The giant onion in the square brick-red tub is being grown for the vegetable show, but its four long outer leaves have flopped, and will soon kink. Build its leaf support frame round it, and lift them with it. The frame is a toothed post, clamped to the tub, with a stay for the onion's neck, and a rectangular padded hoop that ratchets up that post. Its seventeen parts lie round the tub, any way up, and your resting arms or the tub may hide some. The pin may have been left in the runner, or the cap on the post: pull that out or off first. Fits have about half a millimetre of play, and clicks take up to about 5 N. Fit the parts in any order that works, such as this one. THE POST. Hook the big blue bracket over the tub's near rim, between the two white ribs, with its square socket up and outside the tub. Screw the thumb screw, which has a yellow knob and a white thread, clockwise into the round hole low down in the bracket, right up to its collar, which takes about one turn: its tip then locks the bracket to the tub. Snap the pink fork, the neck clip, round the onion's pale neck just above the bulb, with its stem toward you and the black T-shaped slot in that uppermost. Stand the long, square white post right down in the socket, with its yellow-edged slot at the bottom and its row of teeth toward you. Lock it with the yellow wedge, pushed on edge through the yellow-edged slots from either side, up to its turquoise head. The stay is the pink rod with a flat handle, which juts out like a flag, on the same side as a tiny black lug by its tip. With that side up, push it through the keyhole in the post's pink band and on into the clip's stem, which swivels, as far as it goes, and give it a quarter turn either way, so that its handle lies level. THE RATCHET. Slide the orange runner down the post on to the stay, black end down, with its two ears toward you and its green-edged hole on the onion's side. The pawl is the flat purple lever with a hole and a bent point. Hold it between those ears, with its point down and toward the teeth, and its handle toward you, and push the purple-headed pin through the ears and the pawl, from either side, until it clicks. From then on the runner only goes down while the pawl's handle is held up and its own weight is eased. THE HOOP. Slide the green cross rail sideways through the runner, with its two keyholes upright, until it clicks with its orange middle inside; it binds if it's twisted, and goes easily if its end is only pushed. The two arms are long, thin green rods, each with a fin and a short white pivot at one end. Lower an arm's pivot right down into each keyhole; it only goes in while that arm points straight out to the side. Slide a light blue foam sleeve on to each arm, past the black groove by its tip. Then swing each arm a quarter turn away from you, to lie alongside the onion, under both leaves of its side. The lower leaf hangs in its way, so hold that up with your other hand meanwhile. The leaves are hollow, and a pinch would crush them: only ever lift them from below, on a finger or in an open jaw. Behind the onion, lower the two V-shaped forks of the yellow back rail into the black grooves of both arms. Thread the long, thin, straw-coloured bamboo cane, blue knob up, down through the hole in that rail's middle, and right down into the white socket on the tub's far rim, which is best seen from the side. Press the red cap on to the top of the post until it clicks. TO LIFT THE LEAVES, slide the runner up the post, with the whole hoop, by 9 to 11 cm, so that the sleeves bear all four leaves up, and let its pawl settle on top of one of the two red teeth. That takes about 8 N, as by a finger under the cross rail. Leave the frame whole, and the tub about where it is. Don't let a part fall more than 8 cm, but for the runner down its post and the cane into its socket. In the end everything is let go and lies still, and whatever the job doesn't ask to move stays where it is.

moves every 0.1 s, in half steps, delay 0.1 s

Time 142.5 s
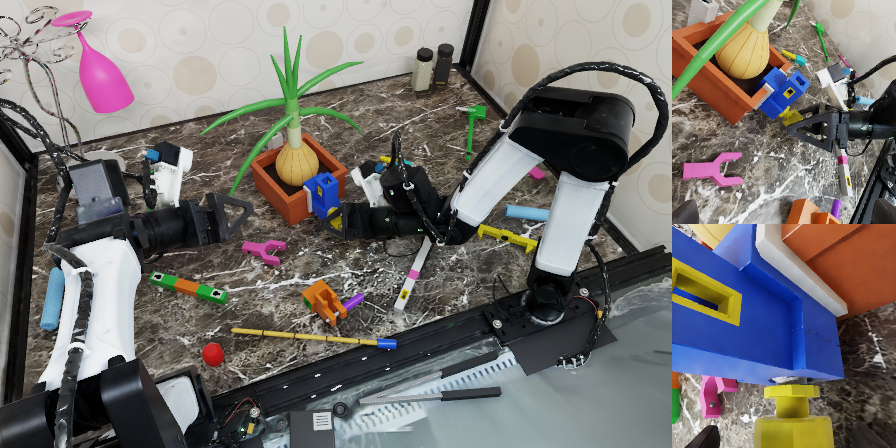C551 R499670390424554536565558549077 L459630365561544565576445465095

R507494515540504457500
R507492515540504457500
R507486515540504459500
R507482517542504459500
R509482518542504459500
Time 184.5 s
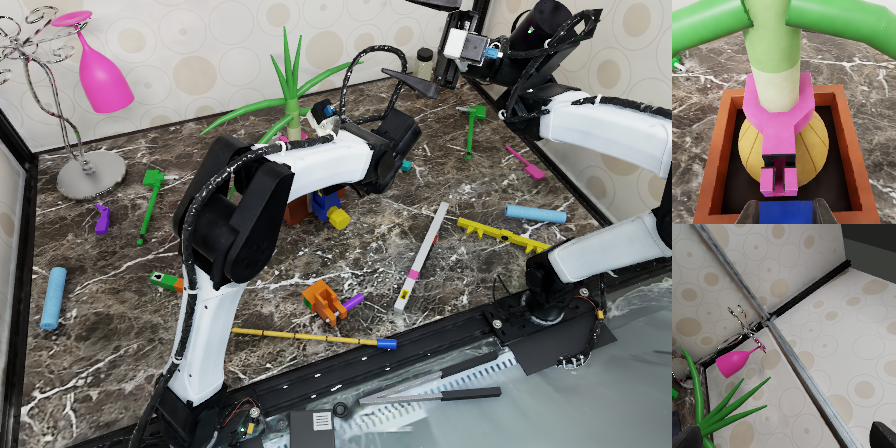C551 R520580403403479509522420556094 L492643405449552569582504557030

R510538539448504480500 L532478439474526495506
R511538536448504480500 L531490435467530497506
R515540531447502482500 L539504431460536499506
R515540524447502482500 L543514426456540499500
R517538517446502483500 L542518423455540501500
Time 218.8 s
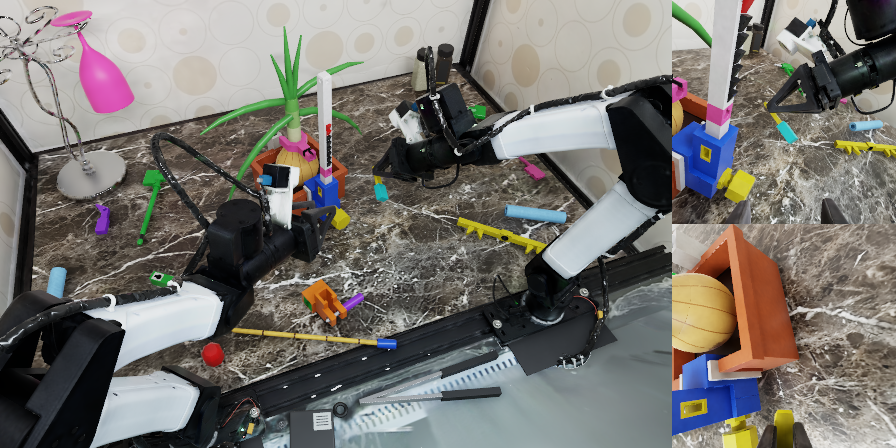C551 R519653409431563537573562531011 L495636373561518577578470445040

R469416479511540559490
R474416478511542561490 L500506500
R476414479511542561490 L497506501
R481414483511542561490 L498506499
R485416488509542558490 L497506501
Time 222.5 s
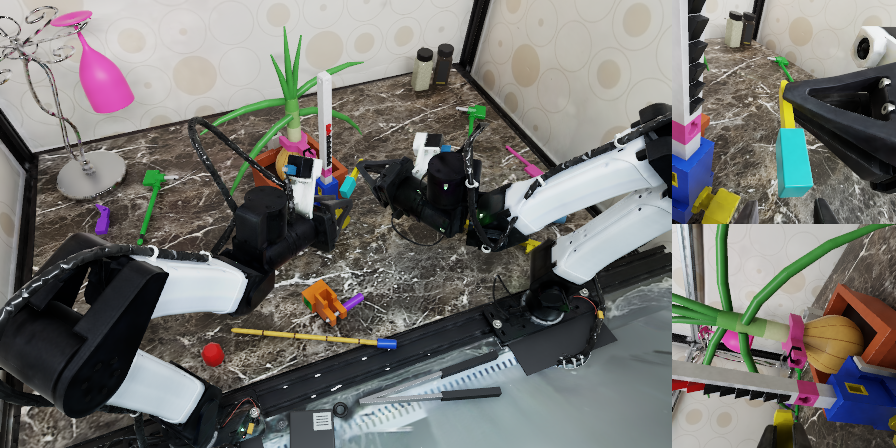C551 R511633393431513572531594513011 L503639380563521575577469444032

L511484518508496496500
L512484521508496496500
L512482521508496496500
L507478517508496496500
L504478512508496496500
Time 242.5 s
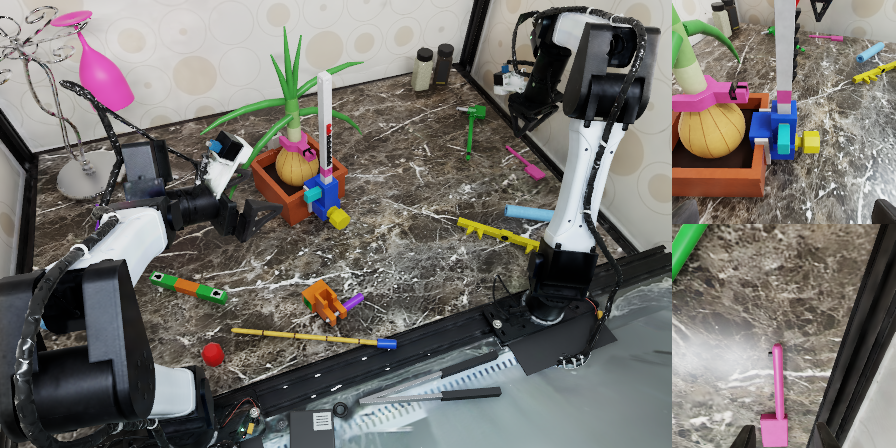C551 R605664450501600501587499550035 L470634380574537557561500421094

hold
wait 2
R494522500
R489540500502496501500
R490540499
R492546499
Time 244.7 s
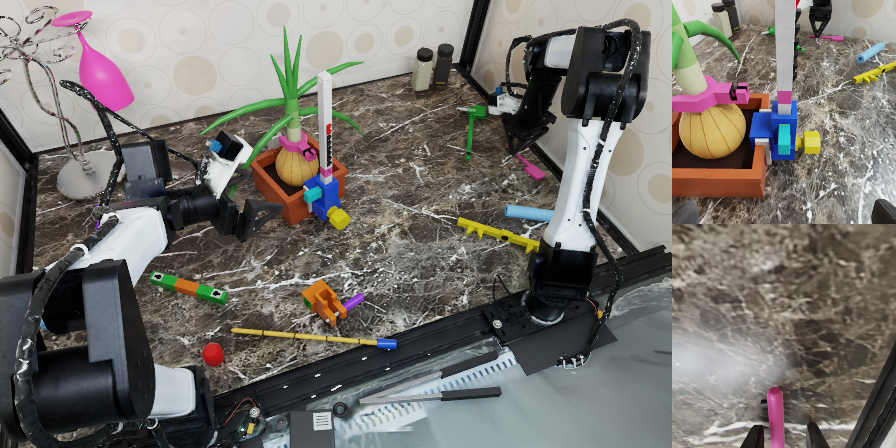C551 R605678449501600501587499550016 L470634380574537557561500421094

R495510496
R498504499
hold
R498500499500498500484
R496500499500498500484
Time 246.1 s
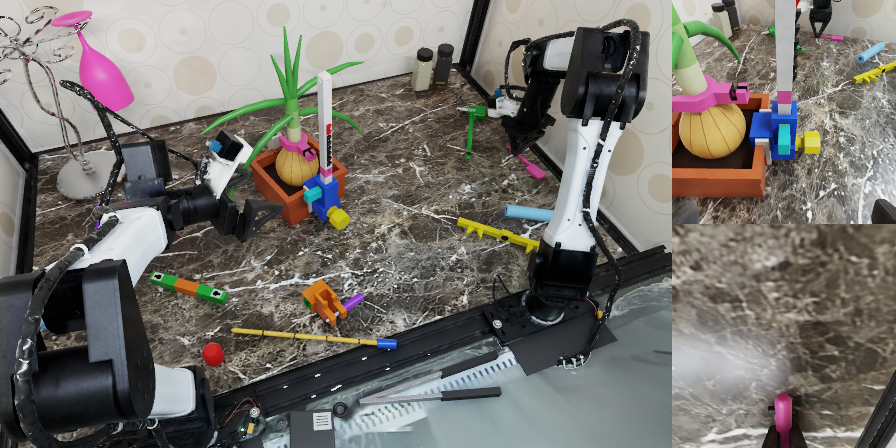C551 R605678449501600501586499550007 L469634380573537557561501421090

R469438474492498510494 L536506487505508527484
R451432459490500518494 L540502482508512532490
R444436455490502522494 L529496485510510533495
R436440446489504526494 L524494487512508534489
R431450438486506529494 L524494487511508536489
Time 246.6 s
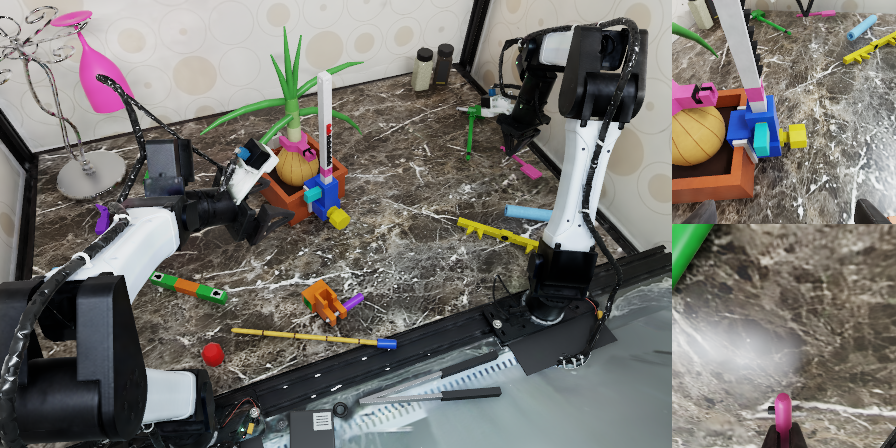C551 R596673442492599491584511552007 L478637376571548552553513416068

R426458428482506532494 L527494484511510536494
R443462446487506525494 L518492491509508529500
R440460447488506528494 L516492491509506529490
R436460448488508528494 L518494489511508529490
R427458436485508531494 L526492486512510532494
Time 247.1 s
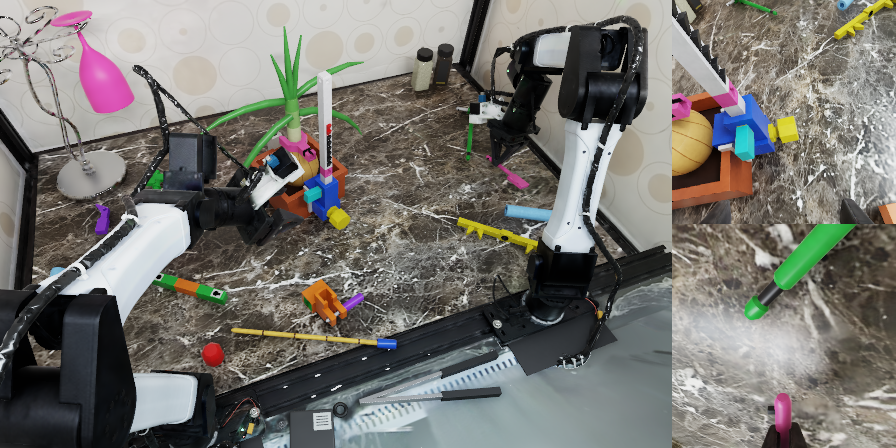C551 R585672431478596480582529550007 L483638373566558549544524413055

R441460452487506525494 L516488491510506527500
R441458452486506527494 L515488493510506527489
R438458447486508529494 L516488491511506529490
R426458434482508532494 L524488485512510532495
R439458449487508525494 L516488491510508527500
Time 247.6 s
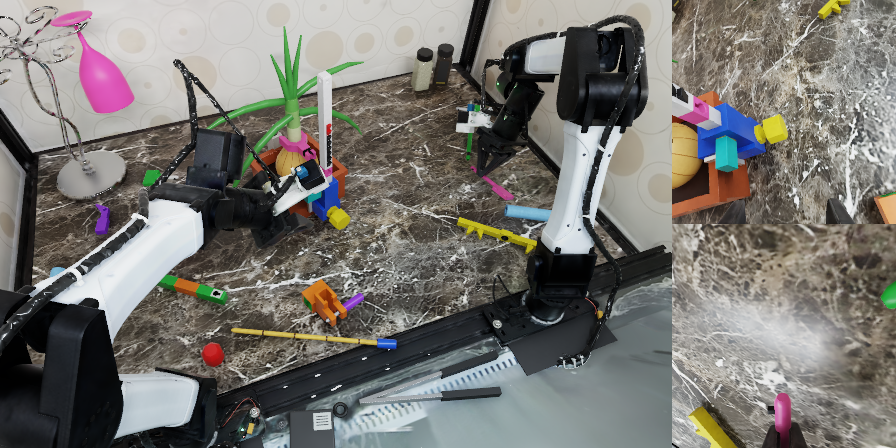C551 R575671422466590472577544546007 L488639371560565547534532412045

R438456453486508527494 L513488492512506527489
R437458449486508529494 L516488491511506529489
R427458436481508531494 L524490485512510532494
R441458450484508526494 L513488492510506525500
R440456454484508526494 L511492493510504527500
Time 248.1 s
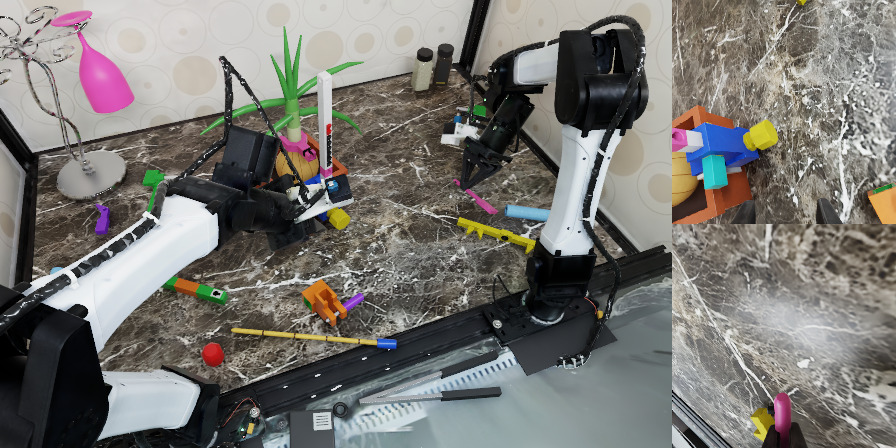C551 R564669411455581463570558541007 L494638368553571546522541412035

R437456450484510528494 L515496493508506530500
R426456438481508531494 L525494488510510533500
R441458456486508527494 L515496495508506526500
R439456462486510527494 L511498493507504528500
R435456461486512529494 L513498492508506530500
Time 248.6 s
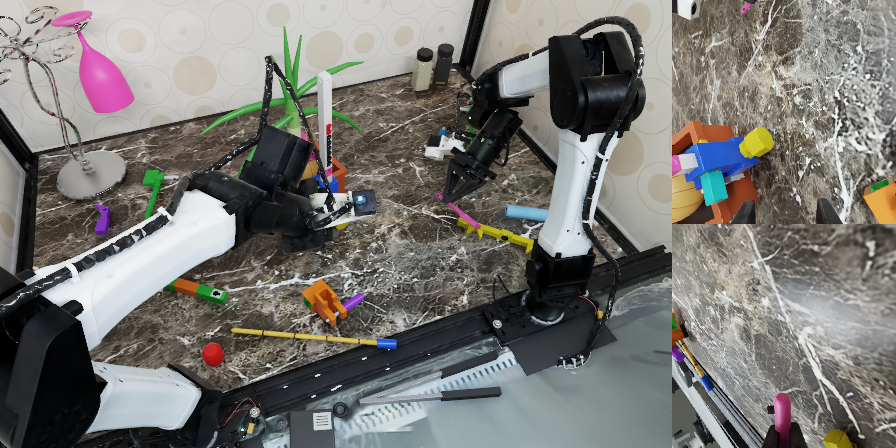C551 R554667401445570455562570534007 L498639365545576547511547413035

R425456446482510534494 L523496489510510533500
R441460463486510527494 L513496492508506526500
R440460466488510530494 L511496493509504529500
R435458467487512531494 L513496492508506530500
R423458452484510535494 L523494489510508533500
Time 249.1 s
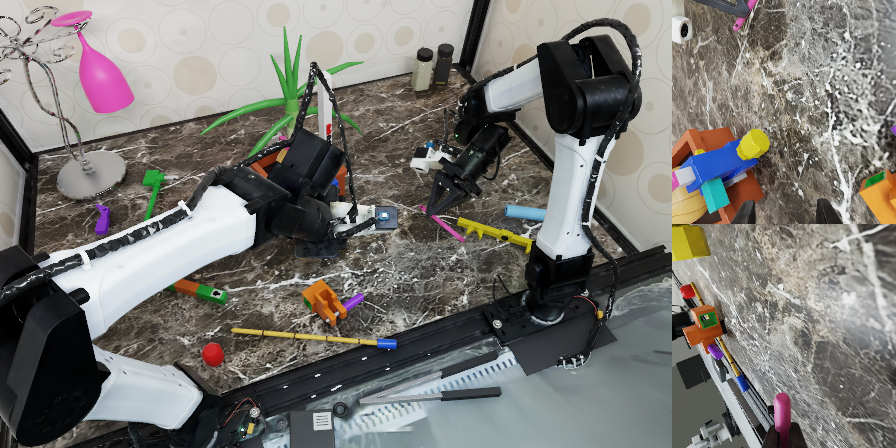C551 R542665389435555448551583524007 L504639362535581547495551414035

R441460469488510528494 L513496494508506526500
R438458472488512530494 L509496493509506529500
R433458473487514531494 L512496491510506531500
R423456458481512536494 L522494486511510536500
R441460475486510529494 L513494492510506527500
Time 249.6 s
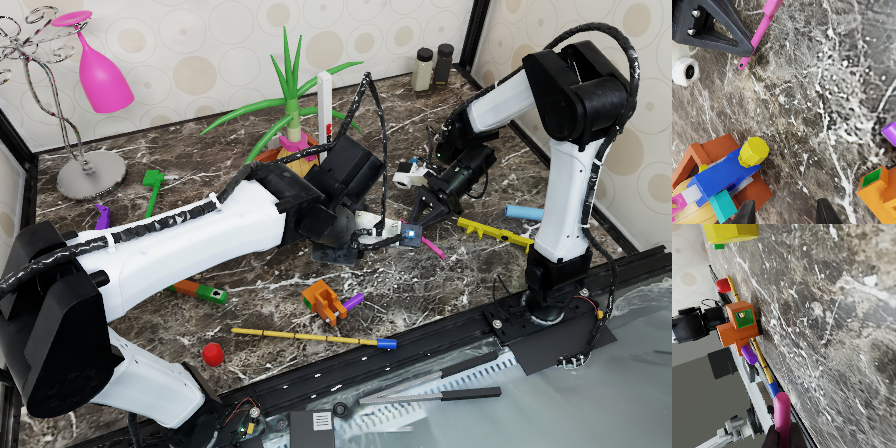C551 R532664379429542443541590516007 L509640359527584547482553417035

R441458481485512531494 L512496491510506531500
R434456477486512533494 L515496488512508538500
R441458475487510531494 L519494488511510536500
R440456479487508531494 L522496484511512540500
R441456492487510531494 L519496483514512545500
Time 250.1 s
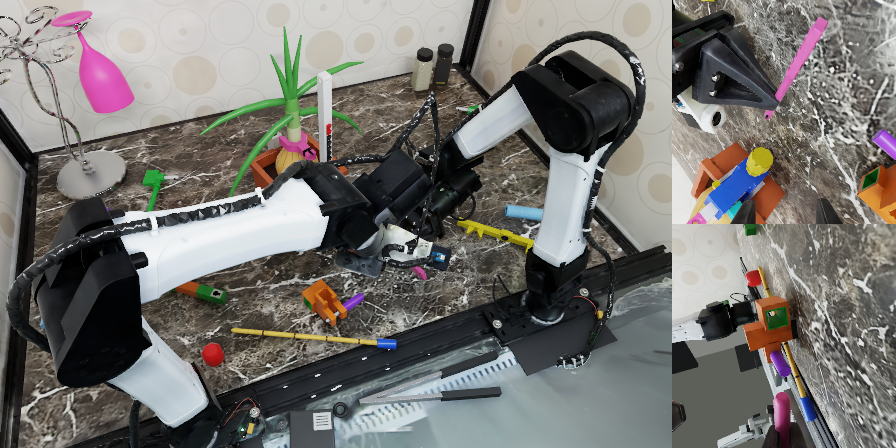C551 R523662370424529442531595508007 L515641357516585550467552421035

R455458501491510526494 L528494480516514550500
R466456512495506521494 L530496474515516554500
R476456526500506519494 L522496478517516555500
R484462522500502517494 L517494481516516557500
R488464515499502515494 L513494481517514555500
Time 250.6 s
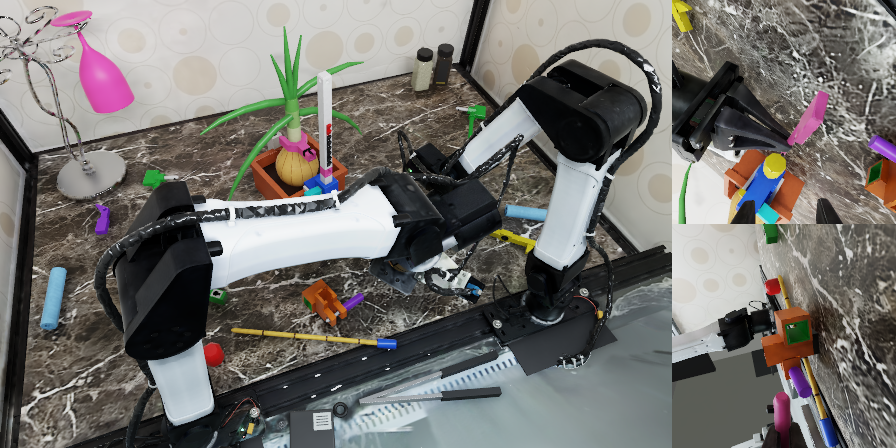C551 R518661368421523443526597502007 L526642352501584555445546430035

R489466513500500513494 L513492481517514555500
R492470512502500511494 L508492484516514550500
R494478511503500510494 L503490486515512548500
R499488504 L493488491512510538500
L482492502511506529500
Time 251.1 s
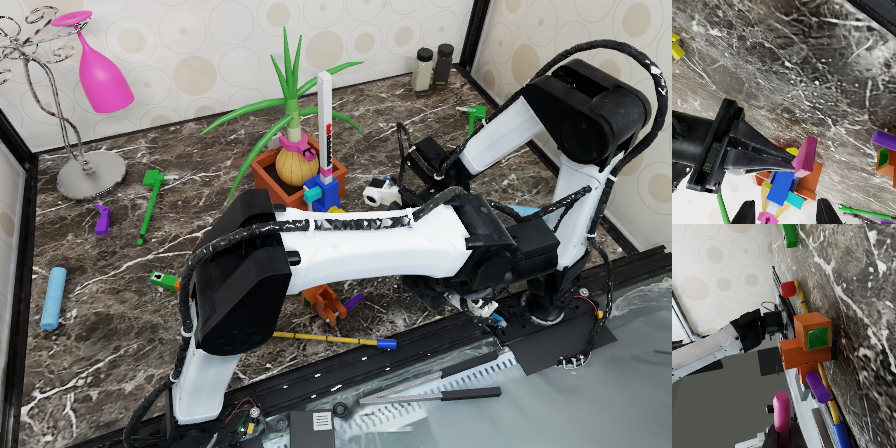C551 R517657369420518443520598502007 L533643348487579560430536438034

L476498509509504522500
L478502514508502520500
L480506514506502519500
L482512515507504517500
L481516517507502517500
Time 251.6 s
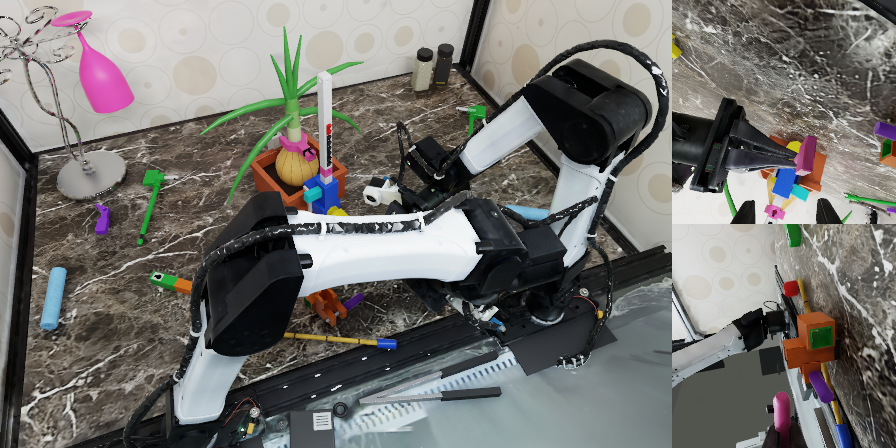C551 R517657369420517443520598502007 L533643349485578561428534440034

L482512515507502515500
L485506512506502513500
L488502509506502513500
L487500508506502513500
L487500508506502513500
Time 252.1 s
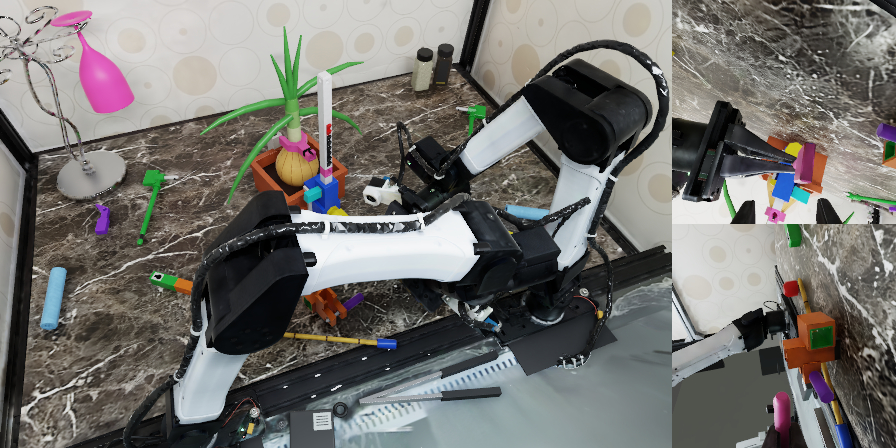C551 R517657369420517443520598502007 L532645350484577562427533440034

L487500508506502513500
L487500506504500512500
L489502502503500510500
L489502500501500509500
L494498500
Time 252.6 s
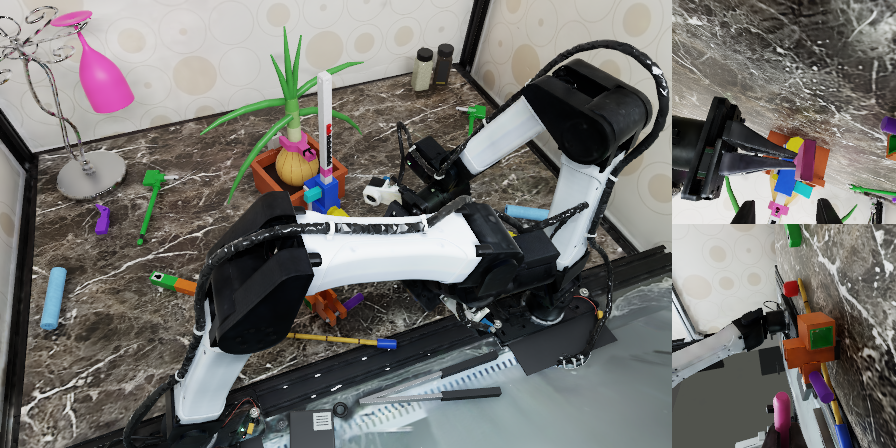C551 R517657369420517443519598502007 L531645351481575564425531441034

L496498499
hold
hold
hold
L504498499
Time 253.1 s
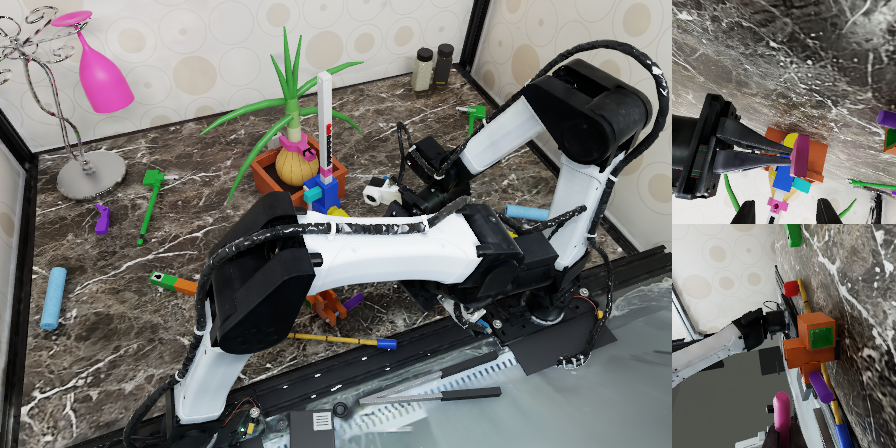C551 R517657369420517443519598502007 L530645351479574564425530441034

L504498499
L504498499
L504498499
L503498499
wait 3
L491516507499500497492
L483530513499502497492
L478536516
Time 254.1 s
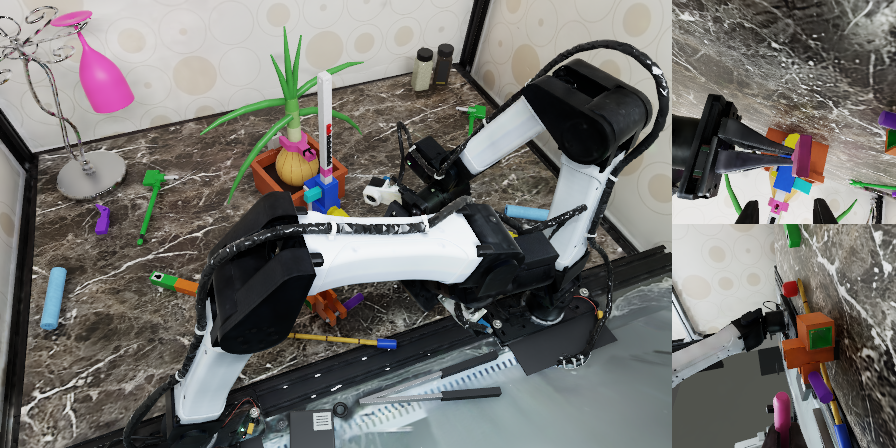C551 R517657370420518443520598503007 L529647351479574564424529441027

L483526519500500494500
L495508521502502488500
L499500521503502486500
L499498516502502488500
L500494511502500488500
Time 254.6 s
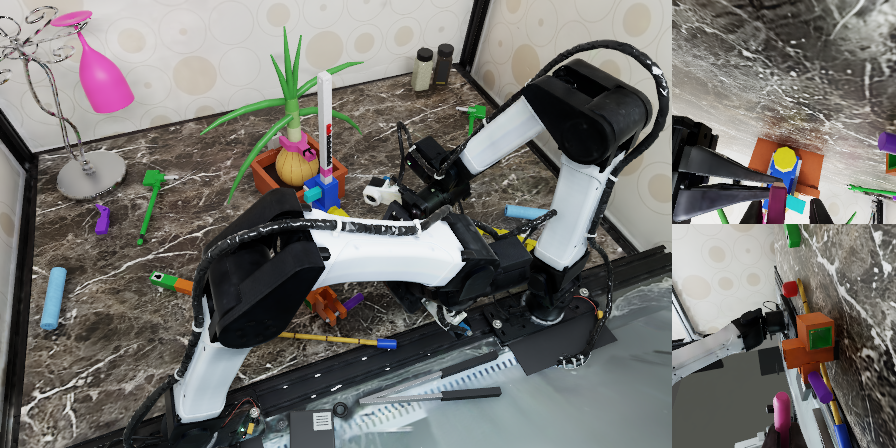C551 R517657370420518443520598503007 L526654355477574563424527441027

L501494509501500490500
L499496510501500490500
L495500513501500492500
L494502513501500492500
L497496509501500492500
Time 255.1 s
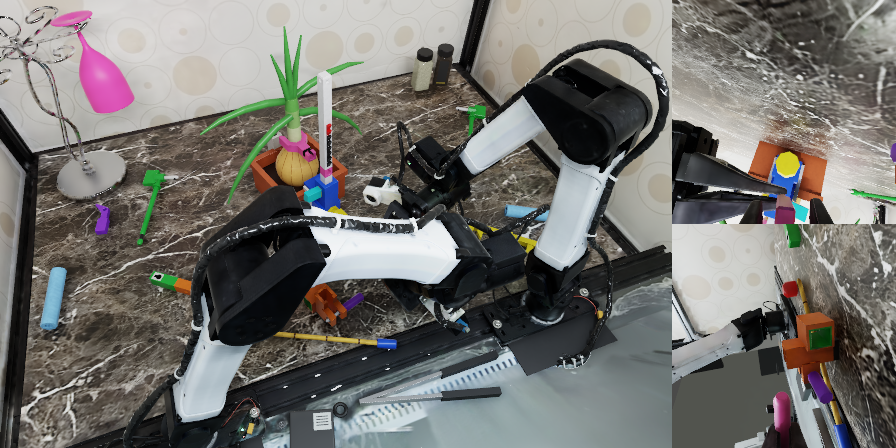C551 R517657370420518443520598503007 L526656357478574563424528441027

L499494504501500492500
L499490502501500492489
L498490499500500494489
L498490499500500494495
L498490499500500494500
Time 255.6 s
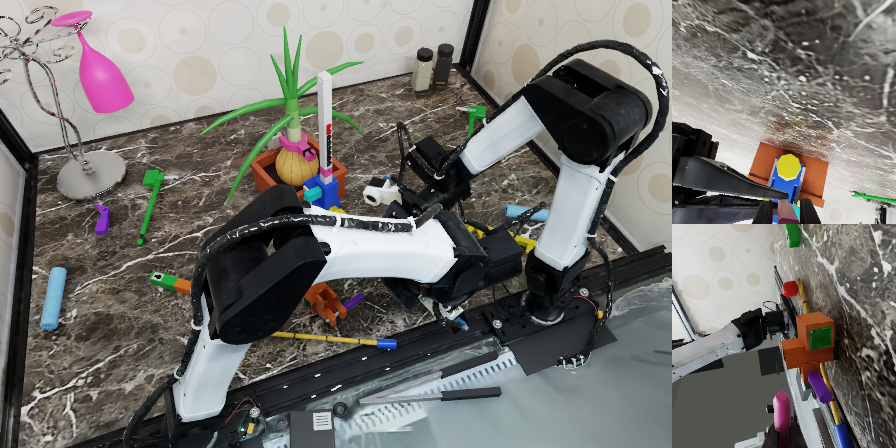C551 R517657369420518443520598502007 L526656357479574564424529441017

L498490499500500494500
L500492500
L500496500499500496484
L500502500501500498484
L500502500501500498492
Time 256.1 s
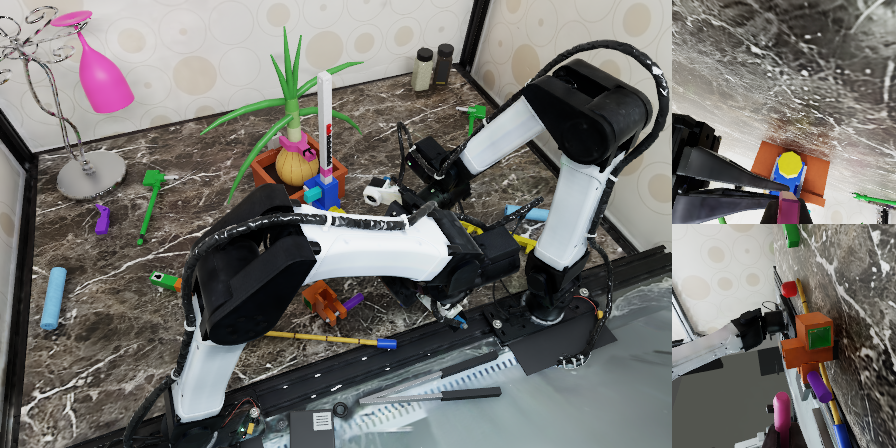C551 R517658369420519443521598503007 L525655357481575564423529443009

L500498500501496496492
R500494500 L500498500501496496492
R500494500
R498494499
R498494499
R498494499
R500494500
R500496500
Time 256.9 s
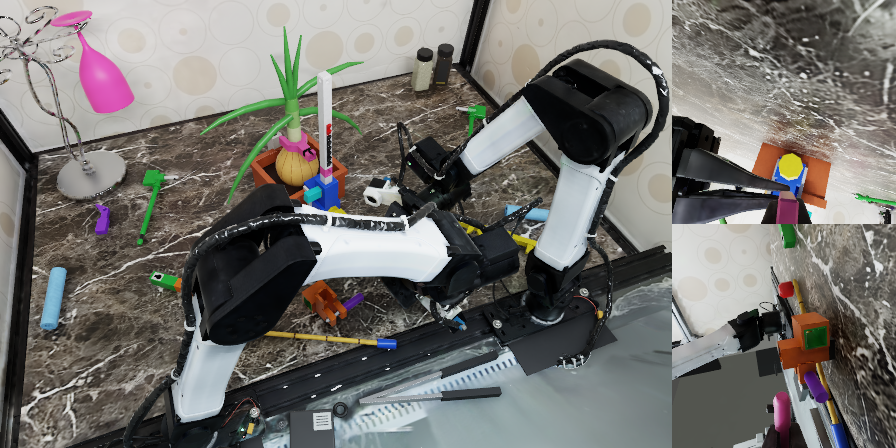C551 R517658369420519444521598503007 L525655357481575564424530443009

R500496500
R500496500
R500496500
hold
hold
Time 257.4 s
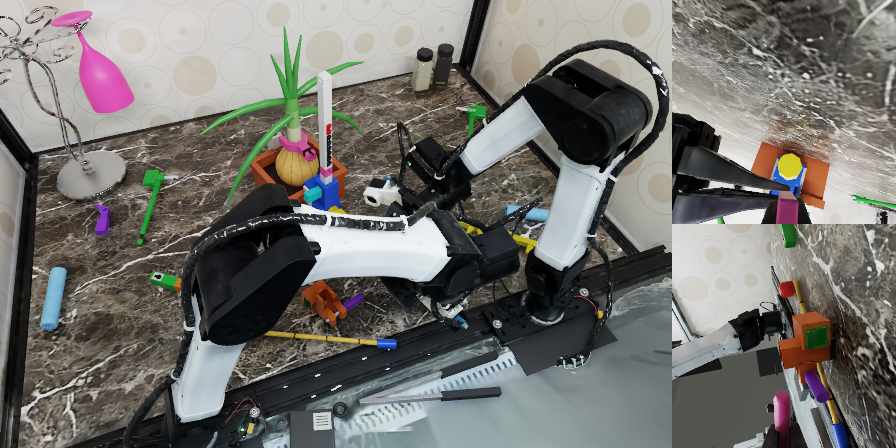C551 R517658369420519443521598503007 L526655357482575564425531442008

hold
R497496501
R497496501
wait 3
R498500506500502500494 L486482521494502506493
R499504510503504499494 L475466542487504512493
R499506510503504499514 L464452561480506516493
R501512504508502496514 L453442575478506520493
R501522496509500493511 L445446574481508523494
R527526507506502483500 L447452566483518530494
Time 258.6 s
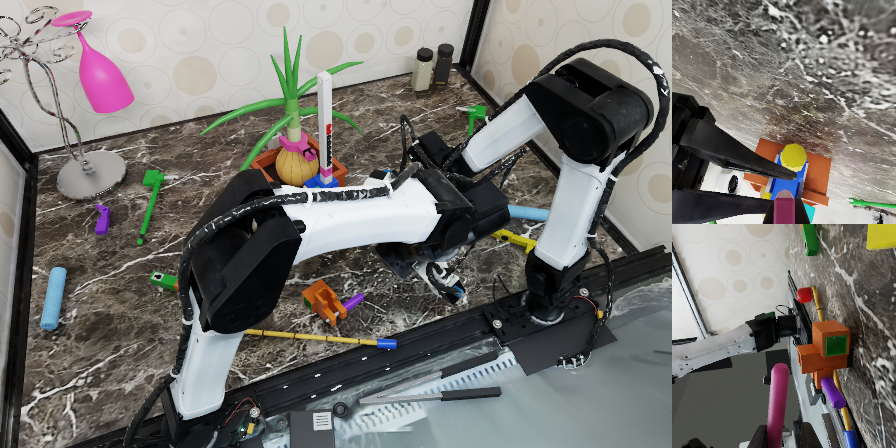C551 R516652373418510444510599503020 L522648366482583553428525436008

R555534519502502475500 L442454575487520536494
R579532523508504465500 L436472581494516534494
R597538508514504454500 L424496571496514537494
R589546476511496449500 L430506543497514539494
R572522470520490454512 L472510520495518526494
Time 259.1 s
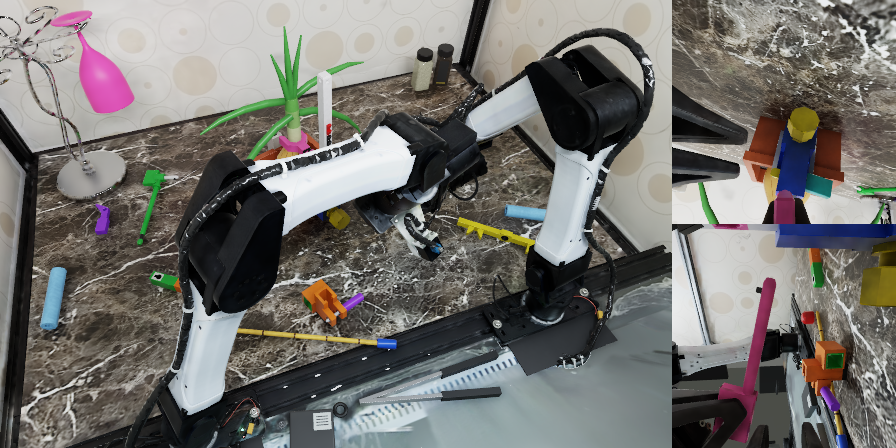C551 R526650383412516455513599510023 L511642380475583550426517435008

R563502477532488458512 L497514503495520520494
R564490493542492458519 L504514499494518517494
R568492505545498456514 L504514499495516515494
R566500504542500453520 L505514498495516515494
R568504507541502451513 L504514499495514513494
